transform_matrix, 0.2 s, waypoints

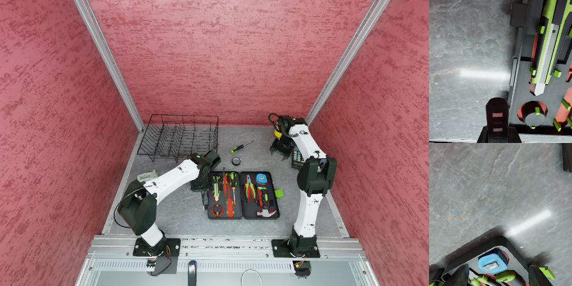R 413 -285 128, 0 0 -100, -58 -82 0, 55. L 225 111 113, 2 -1 -100, 9 -100 2, 16. Camera -113 58 898, 62 0 -78, 1 -100 1
right matrix: 0.817 -0.577 -0.003 0.413 -0.577 -0.817 -0.003 -0.285 -0.001 0.004 -1.000 0.128; gripper: 0.055
left matrix: 0.996 0.093 0.017 0.225 0.093 -0.996 -0.015 0.111 0.016 0.016 -1.000 0.113; gripper: 0.016

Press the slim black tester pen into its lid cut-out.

right gripper: 0.056
left matrix: 0.997 0.074 0.016 0.241 0.075 -0.997 -0.022 0.092 0.014 0.023 -1.000 0.121; gripper: 0.000
